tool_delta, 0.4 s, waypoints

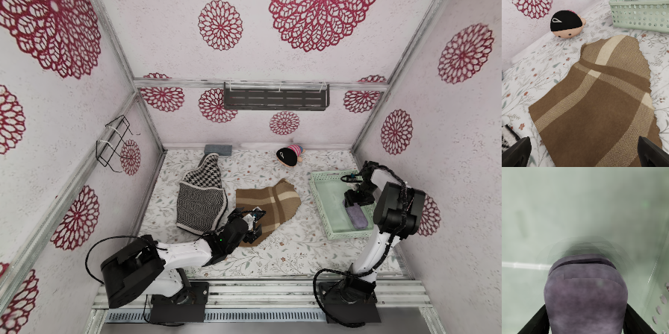R 496 857 490, 0 100 2, 100 0 10, 61. L 11 783 383, 44 45 78, 72 34 -60, 92. Camera 902, 1 77 64, 100 -2 0

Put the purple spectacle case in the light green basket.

R493503518500498501460 L491500502501496501501
